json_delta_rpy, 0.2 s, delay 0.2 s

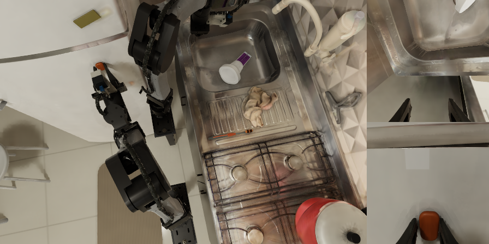R -154 305 308, -20 96 19, 98 20 0, 29. L 201 462 213, 3 24 -97, -18 -95 -24, 49. Camera 39 -69 940, 5 23 -97, 98 -19 0

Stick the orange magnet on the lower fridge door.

{"right": {"position": {"x": -1.0, "y": -8.4, "z": 1.4}, "rotation": {"roll": 0.2, "pitch": 0.0, "yaw": 0.7}, "grip": 0.49}}
